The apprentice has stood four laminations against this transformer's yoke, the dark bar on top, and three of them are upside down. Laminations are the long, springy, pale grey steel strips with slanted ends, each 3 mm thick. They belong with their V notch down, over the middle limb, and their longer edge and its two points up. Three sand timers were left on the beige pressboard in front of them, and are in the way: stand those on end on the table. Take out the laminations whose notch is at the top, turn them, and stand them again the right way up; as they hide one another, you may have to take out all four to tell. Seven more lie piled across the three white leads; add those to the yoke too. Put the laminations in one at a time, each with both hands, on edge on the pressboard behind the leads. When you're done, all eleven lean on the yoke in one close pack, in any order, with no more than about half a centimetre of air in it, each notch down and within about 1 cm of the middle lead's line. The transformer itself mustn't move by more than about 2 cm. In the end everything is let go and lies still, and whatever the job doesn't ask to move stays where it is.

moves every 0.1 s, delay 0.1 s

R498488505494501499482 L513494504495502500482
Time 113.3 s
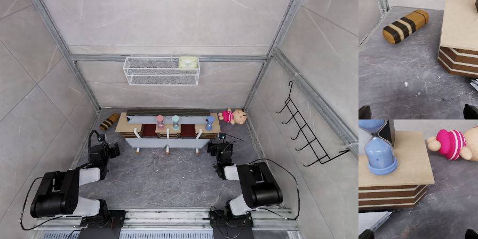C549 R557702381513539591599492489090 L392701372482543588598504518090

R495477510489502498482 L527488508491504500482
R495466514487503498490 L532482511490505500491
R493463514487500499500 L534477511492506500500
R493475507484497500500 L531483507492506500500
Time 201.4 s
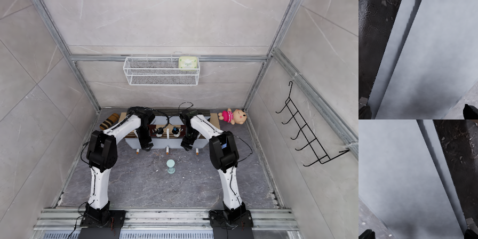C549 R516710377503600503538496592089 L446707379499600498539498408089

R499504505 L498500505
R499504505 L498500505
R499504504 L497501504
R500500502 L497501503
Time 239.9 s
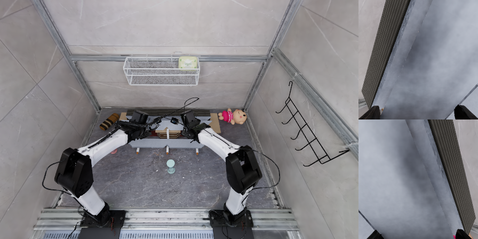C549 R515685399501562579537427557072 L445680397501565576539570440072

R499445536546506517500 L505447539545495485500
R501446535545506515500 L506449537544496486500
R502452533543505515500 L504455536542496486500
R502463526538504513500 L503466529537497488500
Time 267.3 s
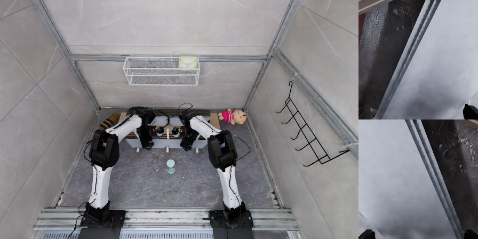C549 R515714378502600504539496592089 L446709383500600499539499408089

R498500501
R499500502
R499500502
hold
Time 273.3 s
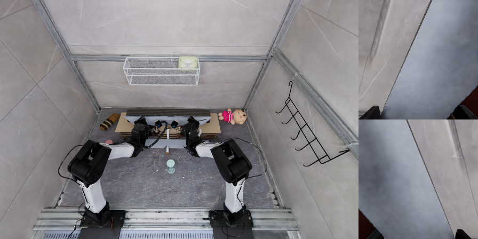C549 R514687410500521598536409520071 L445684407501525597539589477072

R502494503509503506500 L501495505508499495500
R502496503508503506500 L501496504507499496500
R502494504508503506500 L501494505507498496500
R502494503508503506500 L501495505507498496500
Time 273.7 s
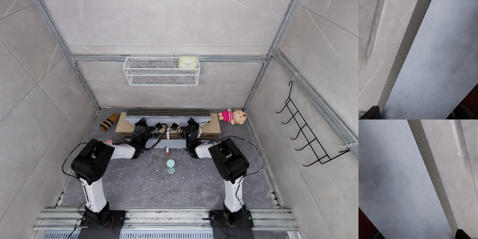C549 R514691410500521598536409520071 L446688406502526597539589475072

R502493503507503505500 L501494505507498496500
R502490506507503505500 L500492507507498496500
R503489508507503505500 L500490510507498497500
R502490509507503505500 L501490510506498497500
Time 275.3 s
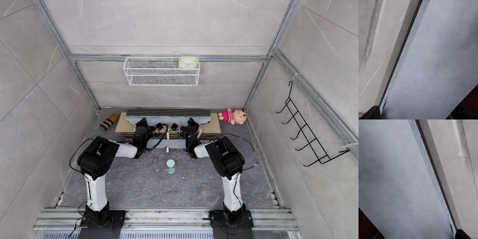C549 R515694412501518598535408517071 L446691409501523597538590479071

R501496501502501503500 L500496501
R500496501502501503500 L500496501
R501496501502501503500 L500496501
R500496501501501503500 L500496501
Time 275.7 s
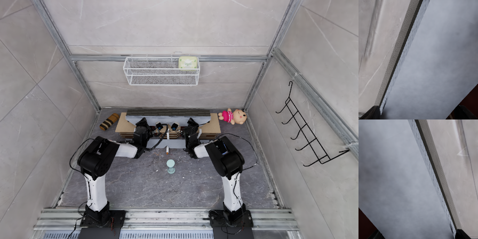C549 R515694412501518598535408517071 L446691409501523597538590479071

R500496501501501503500 L500497501
R500496501 L500497501
R500496501 L500497501
R500496501 L500497501
R500496501 L500497501
R500496501 L501497500
R500496501 L501497500
R500496500 L500497500
R500497500 L501497500
R500497500 L501497500
R500497500 L500497500
R500497500 L500497500
R500497500501500502519 L501498500501500499519
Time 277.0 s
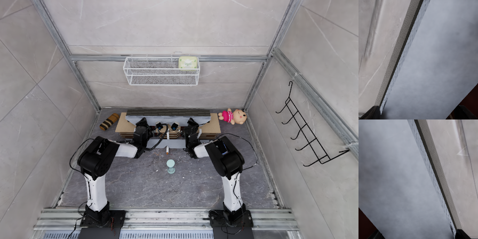C549 R515694412501518598536408517071 L446691410501523597538590479071

R500497500501500501519 L501498500501500499519
R500499500501498490511 L500500500501501508511
R500504498499496479500 L500505498499503518500
R500505496498495475500 L500506495498504521500
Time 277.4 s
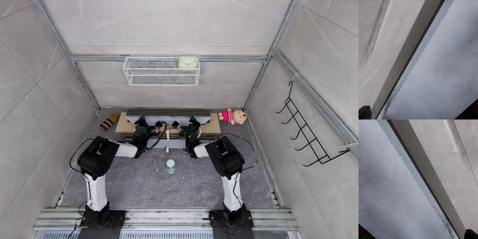C549 R515692413502516599546412513089 L446689410501520598544588481089

R500506493498495475500 L500507493498504521500
R500506490498495477500 L500507489497503519500
R500506486497496478500 L499508486497503517500
R503507482495496477500 L497508482495502517500
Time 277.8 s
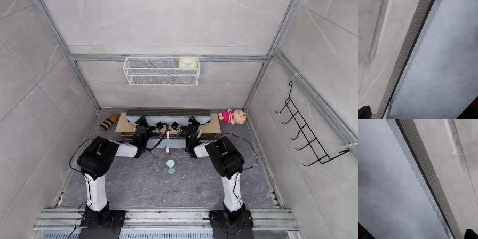C549 R515692413502516599539409513089 L445690409501521598536591480089

R503505480493495476500 L496505480493503518500
R504503477485495477500 L496500478487502517500
R505505475478495477500 L495499476480502516500
R505511472472496480500 L496504473474501514500
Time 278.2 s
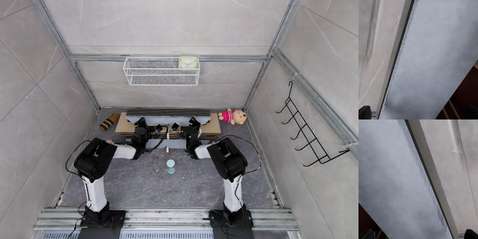C549 R517690409504521598533408519089 L444689405500528596531591474089

R503516472468497483500 L496510473470500512500
R502521470465497485500 L497516471467500510500
R503524467463496486500 L496521467465500509500
R504525463462495487500 L495522463464501508500
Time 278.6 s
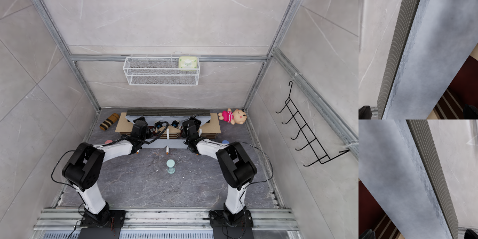C549 R517689406507540592535413535089 L444686403498545589532585458089

R504525460462494489500 L496521461464501507500
R504523458462493491500 L496518459464502506500
R504521456461492492500 L496516458464503505500
R504521455461492492500 L496517457463503505500
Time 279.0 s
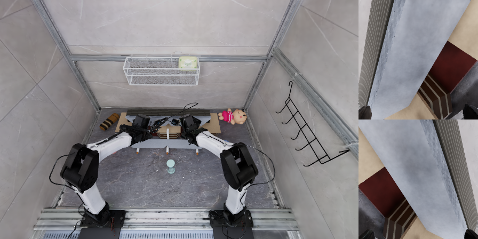C549 R516690399507565576539428557089 L444686398496569572537568437089

R504523454460492492500 L495521456462504505500
R506530454459491492500 L496526455461504505500
R507534453460491492500 L494529454462504505500
R508531455465490492500 L491527457467505506500
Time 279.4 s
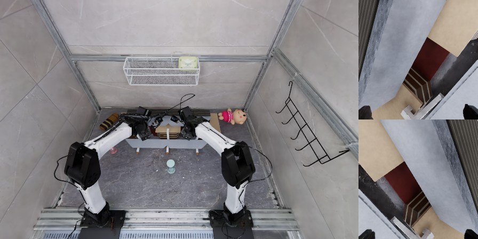C549 R515688394506579561544444570089 L446685394498583556541551425089

R506525458469489494500 L492522460471505505500
R504521461471488495500 L493518463473506504500
R503518465473488496500 L495515468475506503500
R500518467475487497500 L497514471477507502500
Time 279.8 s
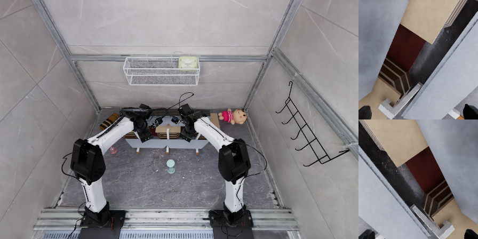C549 R515691388505590543548460579089 L446687388499593536544533417089

R498517468476486498500 L499513472478508502500
R499516470479486498500 L498513473481508502500
R501515473482486497500 L497512475485508503500
R503514474485486495500 L494511477487508504500
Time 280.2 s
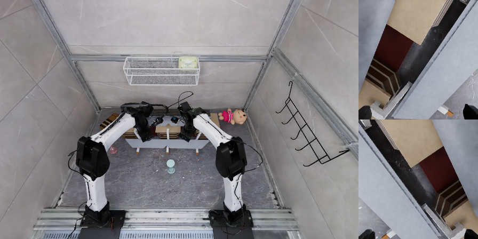C549 R513692386501594534549470582089 L448688386502596527546523414089

R504513476487486495500 L494510480489508504500
R504513478488486495500 L494509482490509505500
R503512479488486495500 L494510483491509505500
R503512481489486495500 L494509485492508505500
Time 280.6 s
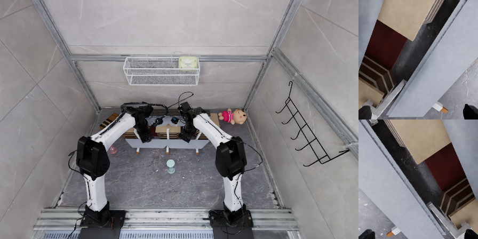C549 R513693384501596529548474584089 L447689384501597523545520413089

R504509485492487495500 L495506488494507504500
R503504490495489496500 L496504492496506502500
R502501495498491497500 L498502495498504501500
R501500497499493498500 L499502498
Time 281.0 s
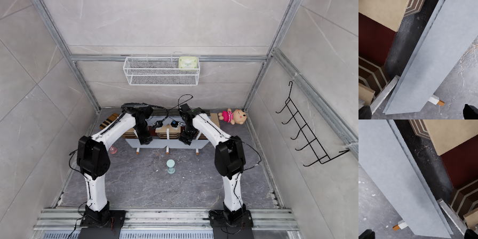C549 R514695380502597523543479588089 L446690382500598518540517410089

R501499499500495499500 L500502499
R500499500500497499500
hold
hold
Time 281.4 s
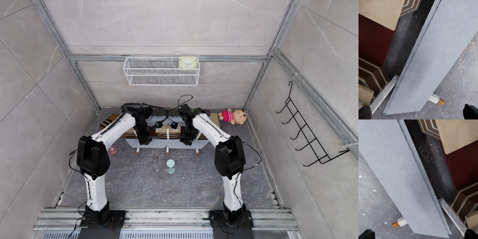C549 R514695379502598521537479591089 L446691382500598517538516409089

hold
R500499502
L501498501
hold
hold
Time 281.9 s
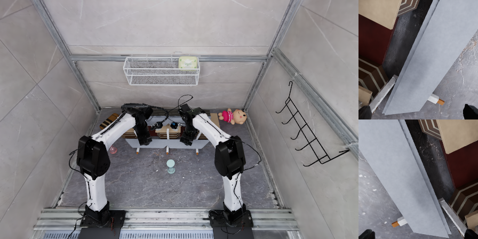C549 R514695380502598522537479591089 L446691382500599517538516409089

hold
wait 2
R500516500496501500500 L500514500496500500500
R499529499493501500500 L499527500492500500500
R499529499493501500500 L499528500492500500500
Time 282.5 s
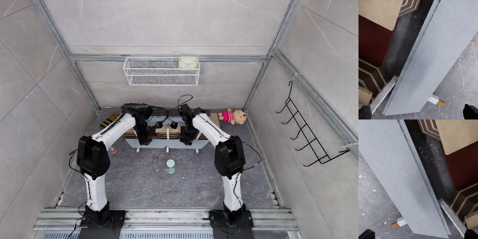C549 R514698380503598520537481591089 L446692382501599516538515409089

R499529498492501501500 L497533500491500501500
R499526497492501502500 L497529501492501501500
R499525497492501502500 L498527501492501500500
R499520498494501502500 L498521501494501500500
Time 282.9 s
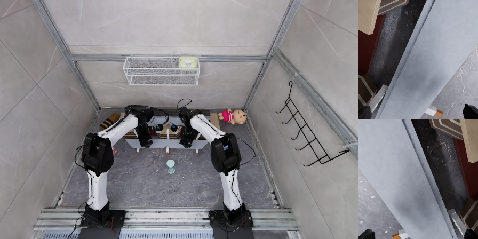C549 R515706379503599512538488592089 L446701381500600508539507408089

R498515498495500502500 L499517501495501500500
R497512498496500502500 L499512502496502500500
R498512499496500502500 L499513502495502500500
R498512499496500502500 L499513502495502500500
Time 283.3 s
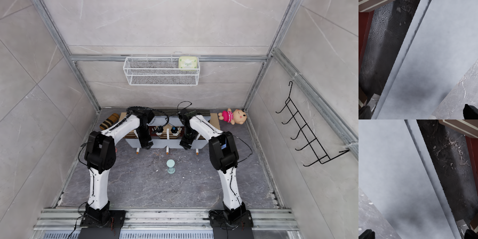C549 R514710379503600508538492592089 L446706381500600503539503408089

R498511500496500502500 L499512503496501500500
R498510500496500502500 L500510502496501500500
R497510499496500502500 L500509502496501500500
R498508498496500501500 L499507502496501500500
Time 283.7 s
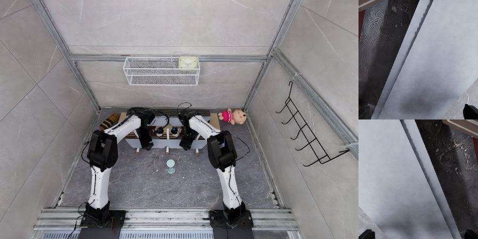C549 R514714379503600505539494592089 L446709382500600501539501408089

R499505497497500501500 L498505500496501500500
R499502497 L498503499497501500500
R500501496 L498502499497501500500
R500501496 L498502499
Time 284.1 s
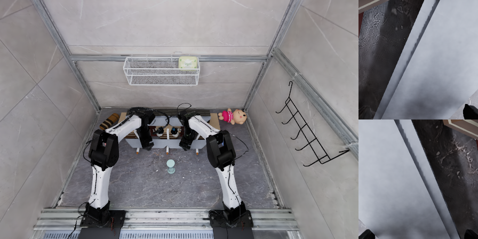C549 R514715380503600504539495592089 L446710382500600500539499408089

R500501496 L498502499
R500501496 L498502499
R500501497 L499501499
R501501497
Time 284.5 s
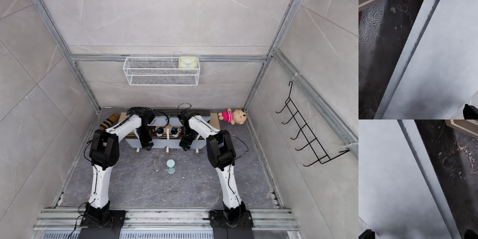C549 R514715379502600503539496592089 L445710382500600497538498408089

R501501498
hold
hold
hold
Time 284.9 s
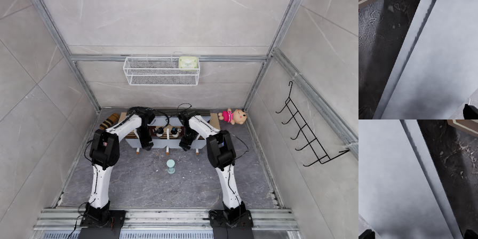C549 R514715379501600503539497592089 L445710382500600497538497408089

R501501499499499500495 L500501500501500500495
R501501499499499500495 L500500500501500500495
R500501499499500500494 L500500500501500500494
R499501498499500500494 L500500500500500500494
R499501498499500500494 L500501500500500500494
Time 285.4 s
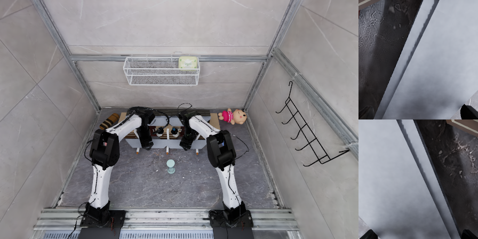C549 R514715379501600503539497592081 L446710382500600497538497408081

R499501498499500500494 L500501499500500501494
R499501498499500500494 L500500499500500501494
R499501498499500500494 L499500499500500500494
R500501498499500500494 L499501499500500500494
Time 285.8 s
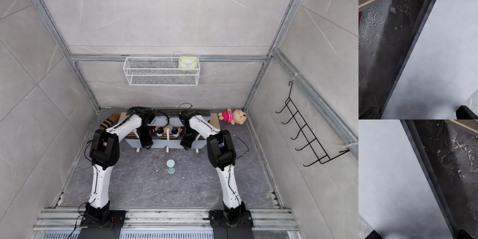C549 R514715379501600503539497592073 L446710383500600498538498408073

R500500498499500500494 L500501498500500500494
R500501498499500500495 L500501498500500500495
R500501498499500500495 L500500498499500500495
R500501498499500500507 L500500498499500500507
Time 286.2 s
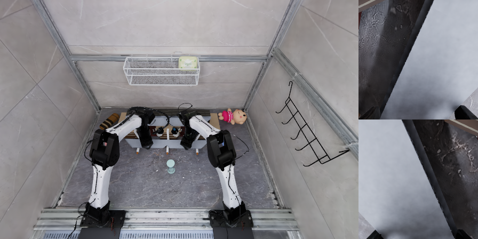C549 R514715379501600503539497592072 L446710383500600498538498407072

hold
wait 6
R500499499 L500499499
R499498499 L500498499500500500500
R499487499503500500500 L500487498503500500500
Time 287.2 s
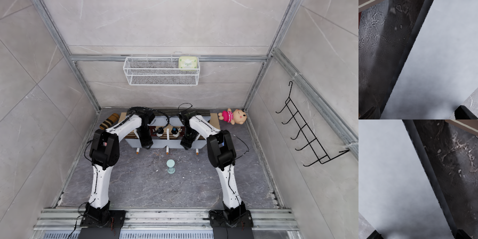C549 R514715379501600503539497592072 L446710383500600498537498407072

R498476499507500500500 L501476498507500500500
R498459498514500501500 L501459497513499499500
R499443499521501501500 L502443499520498499500
R499427509529502502500 L504429508528497498500
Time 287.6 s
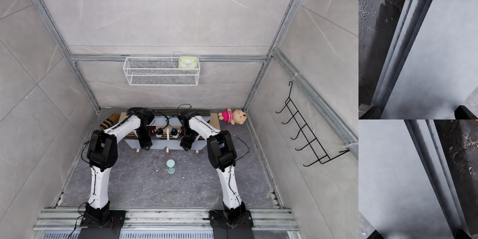C549 R514712375502600502538497592072 L445707379500600499537499407072

R499419521536504503500 L505423518534495497500
R499425529538505503500 L506430526536494496500
R499433532538506504500 L507437530536494496500
R498442537538507505500 L508446536536493495500
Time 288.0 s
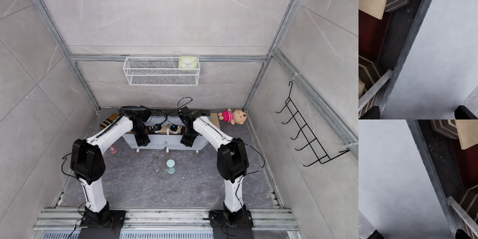C549 R514692376501596528537474589071 L445687378501597525538523410072

R497445542539508506500 L508449542537493494500
R497446547540508507500 L508451547538493493500
R496445552542508509500 L508449552540492491500
R496443553544508510500 L509448553542492490500
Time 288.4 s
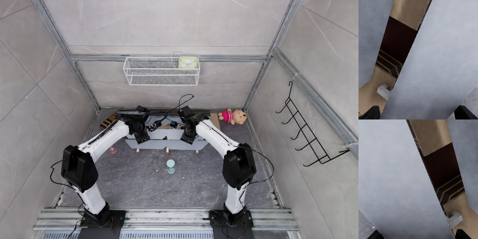C549 R514687383501588548537455581071 L445681383500589545538542417072

R496441553546508512500 L509446554544492489500
R496440552547509513500 L509444553545493487500
R495441544540508513500 L509445545538493487500
R496438544541509514500 L508442545539493486500
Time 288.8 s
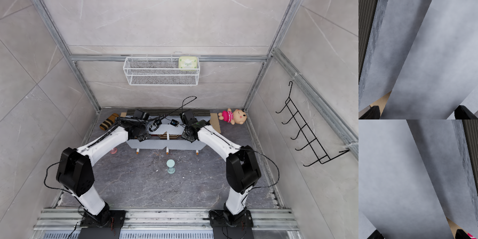C549 R514687392501574567537438569071 L445681390500577564538559429072

R496437543543509515500 L507441545542493486500
R498440542546508516500 L506444544545494485500
R499440542548508517500 L505444544548494484500
R499434536543508517500 L506438538542495484500
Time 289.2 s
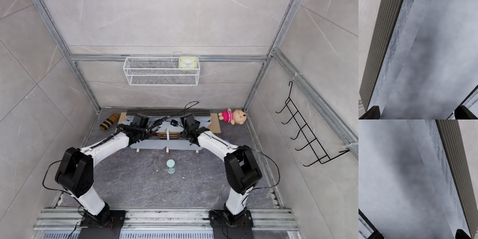C549 R514688398500559581536425555071 L445683396500562579538573443072

R497431530536507517500 L507434532535495485500
R499434531537507517500 L506436533536495485500
R500444530539506516500 L504447532538496485500
R501453530541506515500 L503457532540496486500
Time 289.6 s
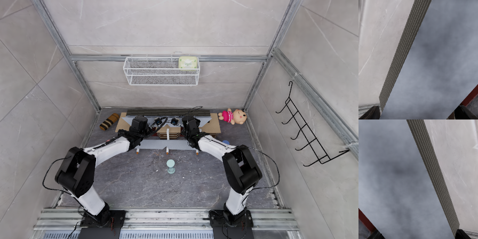C549 R515684404500544590537416541071 L446679401500548588538581456072

R501460525539505513500 L503465528538497487500
R502459520538505511500 L502463524537497489500
R503460513530504510500 L502464517529498491500
R503465508522504508500 L502468512521499493500
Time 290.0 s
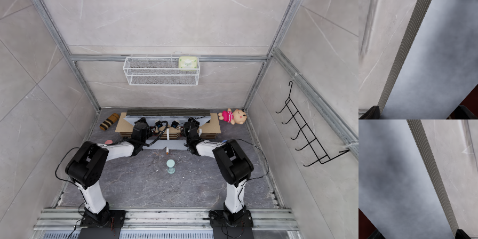C549 R515690409500528596536411526071 L446686405501532595538587470072

R503472504516504507500 L502475508516499493500
R503480503514504506500 L502484506514499494500
R504482502512504506500 L502486506512499494500
R503485502512504506500 L502488505511499495500
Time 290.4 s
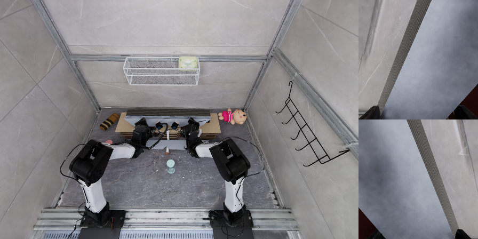C549 R515693409499525597536410523071 L446689405501529596538588473072

R503481503512504506500 L501484506511499495500
R503482503512504506500 L501485506511498495500
R503484502510504506500 L501487506510498495500
R504486504509504506500 L501487508510499496500
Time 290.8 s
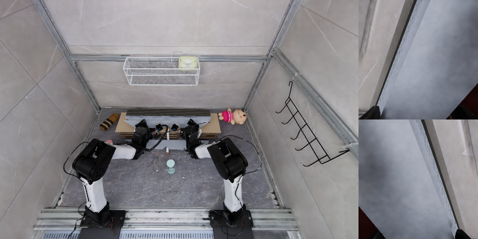C549 R515694410499523597535409522071 L446691405501528596538589474072

R504488506508504506500 L500488510508499497500
R504489507507504506500 L501489510507499497500
R504491507506504505500 L502492511506499497500
R504494508505503504500 L502495512505500498500
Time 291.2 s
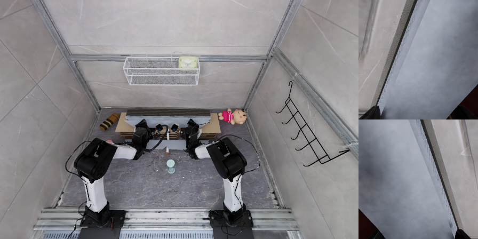C549 R515694410500521598535408520071 L446691406501526597538589476072

R503494508505503504500 L502495511505500498500
R502494507505503504500 L502495509505500498500
R502494505504503504500 L503495508504500498500
R503494504504503504500 L503495507504500498500
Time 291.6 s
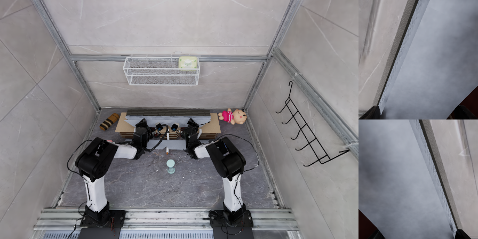C549 R514694411500520598535408518071 L446691407500525597538590477071

R503494504504503504500 L503495507504500498500
R503494504503503504500 L503495507504500498500
R503494504503503504500 L503495506503500498500
R503494504503503504500 L502495503503500497500
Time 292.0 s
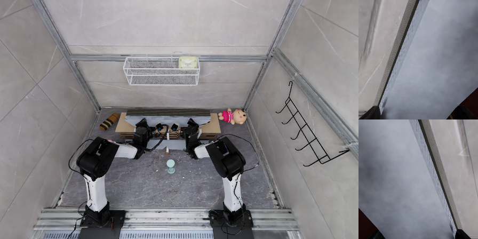C549 R514694411500519598535408518071 L446691408500524597538590478071

R503494503503502504500 L502495503502500497500
R502494503503502504500 L502495502502500497500
R502495502503502504500 L501495502502500497500
R502495502503502504500 L501495501502500497500
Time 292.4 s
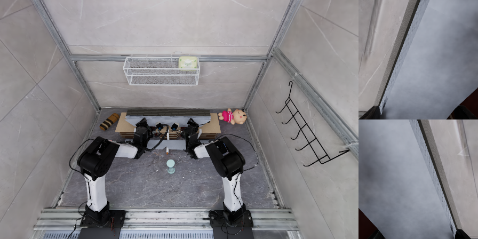C549 R515694412501519598535408517071 L446691409500523597537590479071

R502495502502502503500 L501495501502500497500
R502495502502502503500 L501496501
R502495501502502503500 L501496501
R502495501502502503500 L501496501
R501495501502501503500 L501496501
R501495501502501503500 L501496501
R501495501502501503500 L501496501
